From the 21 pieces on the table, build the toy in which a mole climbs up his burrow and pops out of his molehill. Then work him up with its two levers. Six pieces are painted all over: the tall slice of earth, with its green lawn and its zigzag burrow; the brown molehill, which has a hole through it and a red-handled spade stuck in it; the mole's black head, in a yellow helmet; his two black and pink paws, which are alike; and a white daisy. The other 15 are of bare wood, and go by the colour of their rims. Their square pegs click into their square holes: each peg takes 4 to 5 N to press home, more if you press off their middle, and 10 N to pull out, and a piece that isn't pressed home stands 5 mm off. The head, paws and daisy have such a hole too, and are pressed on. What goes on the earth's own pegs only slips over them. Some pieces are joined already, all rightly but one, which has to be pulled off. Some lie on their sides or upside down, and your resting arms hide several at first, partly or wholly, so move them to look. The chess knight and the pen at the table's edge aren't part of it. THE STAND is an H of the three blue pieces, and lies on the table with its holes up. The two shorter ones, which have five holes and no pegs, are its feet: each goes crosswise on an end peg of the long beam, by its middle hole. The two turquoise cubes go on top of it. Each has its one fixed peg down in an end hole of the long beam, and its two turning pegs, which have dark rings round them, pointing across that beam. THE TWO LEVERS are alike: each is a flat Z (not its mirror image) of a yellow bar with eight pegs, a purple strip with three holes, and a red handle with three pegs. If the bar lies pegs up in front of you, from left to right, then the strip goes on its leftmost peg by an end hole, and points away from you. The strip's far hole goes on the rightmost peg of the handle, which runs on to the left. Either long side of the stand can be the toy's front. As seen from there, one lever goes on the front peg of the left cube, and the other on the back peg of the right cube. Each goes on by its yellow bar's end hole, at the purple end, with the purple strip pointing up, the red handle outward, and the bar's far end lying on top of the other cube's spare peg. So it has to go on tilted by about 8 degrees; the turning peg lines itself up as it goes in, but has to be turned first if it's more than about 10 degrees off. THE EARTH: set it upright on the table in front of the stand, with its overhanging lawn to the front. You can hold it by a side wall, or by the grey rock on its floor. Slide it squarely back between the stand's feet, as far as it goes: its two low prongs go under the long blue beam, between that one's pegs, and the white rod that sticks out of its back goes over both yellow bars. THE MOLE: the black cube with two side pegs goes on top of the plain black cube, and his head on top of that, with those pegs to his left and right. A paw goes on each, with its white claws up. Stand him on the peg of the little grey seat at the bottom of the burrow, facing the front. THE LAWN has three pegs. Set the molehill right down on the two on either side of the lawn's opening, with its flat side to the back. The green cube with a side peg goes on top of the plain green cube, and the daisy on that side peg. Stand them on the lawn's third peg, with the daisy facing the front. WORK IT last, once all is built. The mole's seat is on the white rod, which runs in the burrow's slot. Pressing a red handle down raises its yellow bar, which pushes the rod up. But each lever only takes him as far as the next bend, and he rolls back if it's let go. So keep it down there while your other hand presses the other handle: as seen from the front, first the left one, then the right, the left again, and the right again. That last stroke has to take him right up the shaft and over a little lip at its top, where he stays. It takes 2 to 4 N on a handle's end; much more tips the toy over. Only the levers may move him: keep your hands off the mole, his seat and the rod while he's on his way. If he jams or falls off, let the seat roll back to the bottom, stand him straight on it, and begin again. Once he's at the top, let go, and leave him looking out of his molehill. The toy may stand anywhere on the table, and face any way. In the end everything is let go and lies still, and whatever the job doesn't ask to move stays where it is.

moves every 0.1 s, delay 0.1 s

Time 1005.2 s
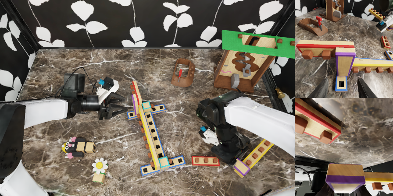C558 R568663283537585464580490560030 L478656335591537517524484404049

R481489490497532494490
R481488490496531494490
R481488490496531493490
R481488490496531493490
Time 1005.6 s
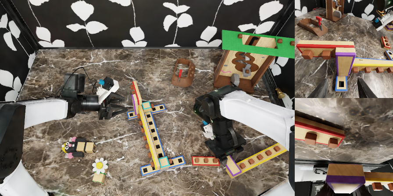C558 R562662283529585456593487536030 L478656335591537517524484404049

R482488489495531493490
R484494490495528494490
R486500490495524495490
R490501491495518496490
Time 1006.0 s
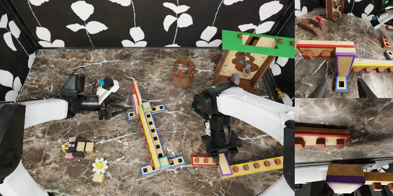C558 R557662283520584450598483511030 L478656335591537517524484404049

R493504493496512497490
R496506494496508498490
R497508494496505498490
R498508494496504498490
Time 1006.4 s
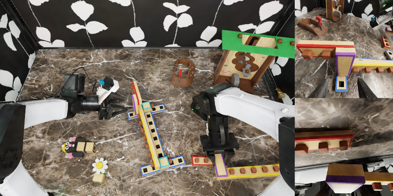C558 R556664282517583447598481502031 L478656335591537517524484404049

R498508494496503498490
R499505494497503499490
R499505494496503499490
R499505494496503499490
